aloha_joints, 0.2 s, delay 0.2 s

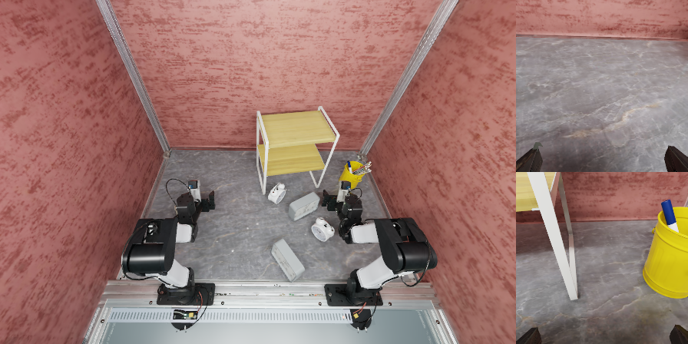R joints 2 90 20 53 4 2, 394 -305 96, 95 -3 -30, -3 -100 1, 91. L joints 3 88 19 50 6 -2, 385 300 89, 94 -7 -34, -5 -100 6, 91. Camera -138 66 881, 64 -2 -77, 0 -100 2
[0.053, 1.539, 0.337, 0.867, 0.104, -0.032, 1.00, 0.035, 1.572, 0.347, 0.926, 0.064, 0.027, 1.00]

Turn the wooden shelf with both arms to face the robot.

[-0.082, 1.510, 0.355, 0.830, -0.099, -0.059, 1.00, -0.025, 1.498, 0.372, 0.844, -0.064, 0.000, 0.90]
